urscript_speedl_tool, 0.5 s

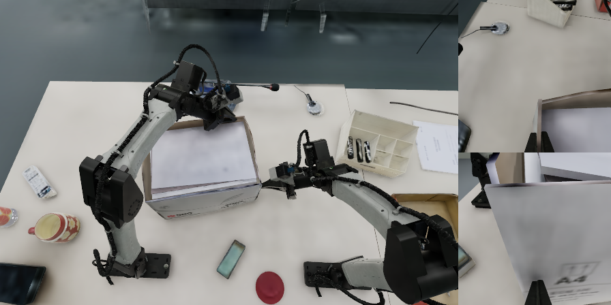R 103 695 179, -94 34 -11, -10 2 99, 0. L 10 625 375, 80 60 7, 13 -6 -99, 4. Camera 835, 0 92 38, 100 0 0

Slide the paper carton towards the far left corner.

speedl(in_tool([0.005, -0.007, 0.015, -0.01, 0.01, -0.01]), a=5) # right
rq_move(255) # right
speedl(in_tool([-0.007, 0.006, -0.007, -0.02, -0.01, 0.02]), a=5) # left
rq_move(255) # left
